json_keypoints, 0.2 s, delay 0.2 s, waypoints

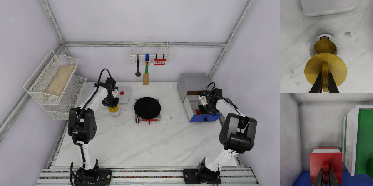R 387 -394 81, 34 2 -94, 6 -100 0, 9. L 408 231 115, 17 -4 -99, -22 -97 0, 9. Camera -126 54 890, 65 -1 -76, 0 -100 1
{"right": {"points": [346.2, -397.2, 193.5, 386.5, -379.9, 80.8, 388.3, -408.8, 80.8]}, "left": {"points": [387.6, 235.7, 233.8, 404.3, 217.3, 115.5, 410.8, 245.3, 115.5]}}

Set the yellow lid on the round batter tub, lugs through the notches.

{"right": {"points": [346.2, -396.2, 192.9, 387.3, -383.5, 80.4, 388.6, -404.8, 80.5]}, "left": {"points": [405.9, 235.2, 221.0, 423.3, 219.5, 102.8, 428.2, 241.1, 102.8]}}
